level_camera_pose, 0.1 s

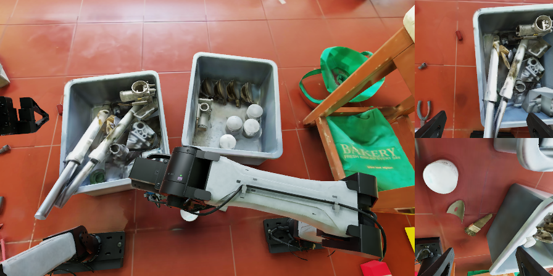R 11 536 100, 13 97 22, -22 -19 96, 75. L -375 409 203, -3 90 43, 99 -2 11, 95. Camera 719, 4 92 38, 100 -5 0
R503634275513597522478481596075 L406602301497590543599498511095

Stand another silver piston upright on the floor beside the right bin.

R506632280513598514503485599076
